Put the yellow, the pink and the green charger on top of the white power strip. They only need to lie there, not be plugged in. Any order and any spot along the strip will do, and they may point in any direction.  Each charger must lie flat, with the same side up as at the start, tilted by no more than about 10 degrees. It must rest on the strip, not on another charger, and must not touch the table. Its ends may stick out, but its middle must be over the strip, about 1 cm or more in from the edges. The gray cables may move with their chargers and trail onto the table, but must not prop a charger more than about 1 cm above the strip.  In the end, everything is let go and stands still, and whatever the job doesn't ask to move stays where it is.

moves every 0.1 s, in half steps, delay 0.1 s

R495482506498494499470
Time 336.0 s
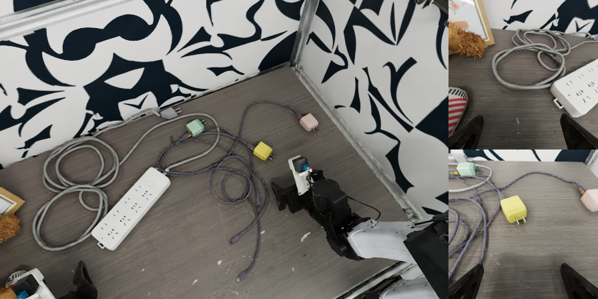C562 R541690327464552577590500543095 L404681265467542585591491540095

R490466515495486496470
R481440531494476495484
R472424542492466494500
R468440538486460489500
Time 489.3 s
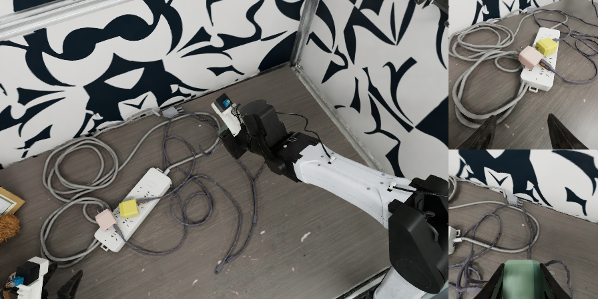C562 R497662346447561560571493570041 L410676266524552582596498473065

R473510431492494501490
R465508437492494501490
R461510439490496500490
R452512429490494500490
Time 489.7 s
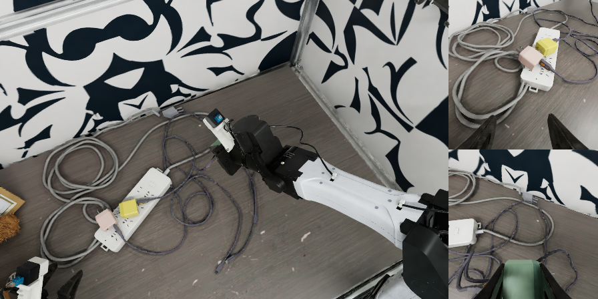C562 R492661336445561557568494573041 L410676266524552582596498473065

R459512439490494500490
R451510452490494500490
R443512463491496498490
R426512462491494498490
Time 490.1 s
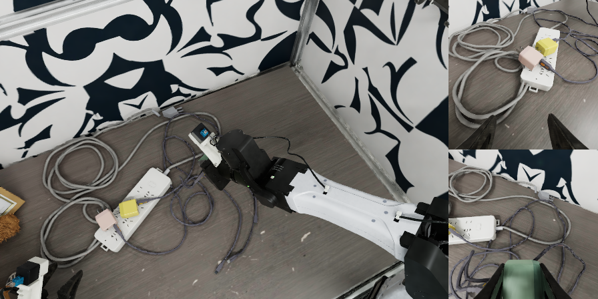C562 R486661327442563552564496576041 L410676266524552582596498473065

R431514468490494500490
R427530476490494497490
R426538485487496495490
R411538486488494496490
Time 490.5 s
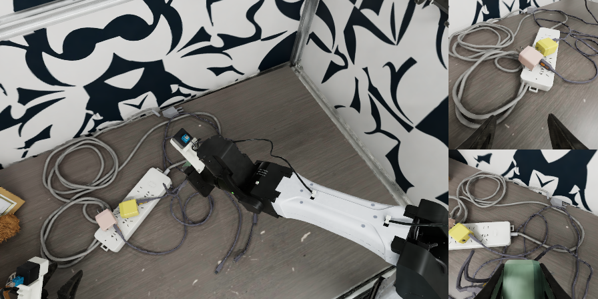C562 R474658322439563549561497579041 L410676266524552582596498473065

R402536489491494498490
R402540495496496502490
R402540505499498504490
R427540506
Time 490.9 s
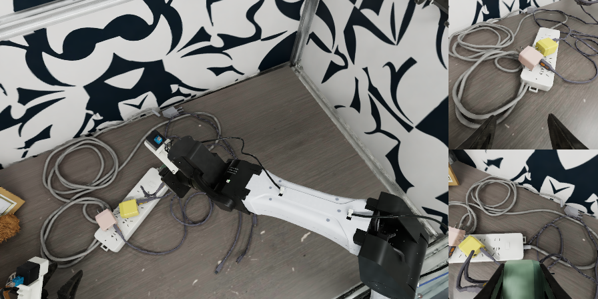C562 R460660321437562546558498582041 L410676266524552582596498473065

R422534512499500507490
R414528519503500510490
R406526523505500514490
R400532521505498514490
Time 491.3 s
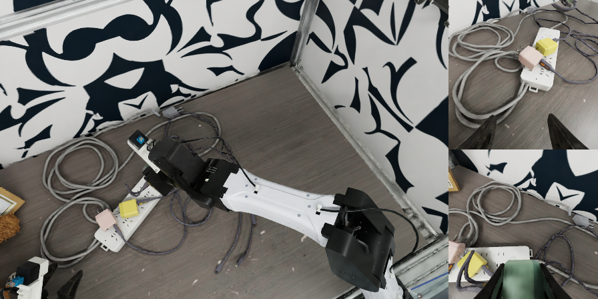C562 R451661324435560547558498582041 L410676266524552582596498473065

R401536519504498511490
R416532516503498510490
R440542511497500500490
R463558509490500490490
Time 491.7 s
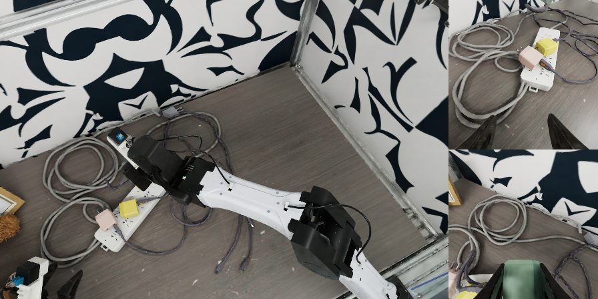C562 R438662328431554548557499582041 L410676266524552582596498473065

R487568507483502479490
R507580501478502473490
R524588496476504469490
R524588496477504471490
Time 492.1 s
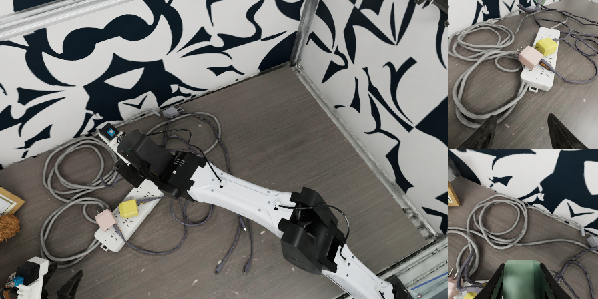C562 R436663328435560546557498582041 L410676266524552582596498473065

R517580495482502478490
R514578498482502481490
R514574501484502482490
R513570503482502484490
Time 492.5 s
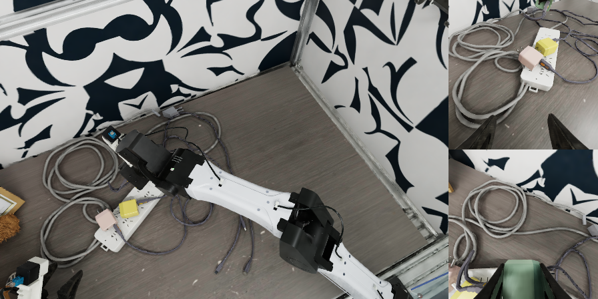C562 R439667328441568544558498582041 L410676266524552582596498473065

R516570502482504484490
R516570502484504482490
R512566501484502485490
R506562499487502487490
